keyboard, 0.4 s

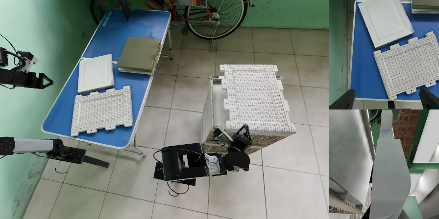R 292 687 230, 47 1 88, 2 -100 1, 20. L -622 558 440, 10 88 47, 98 -2 -18, 92. Camera 864, -8 90 44, 100 9 0

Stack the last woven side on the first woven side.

R> a5 r2 w13 q3 x20
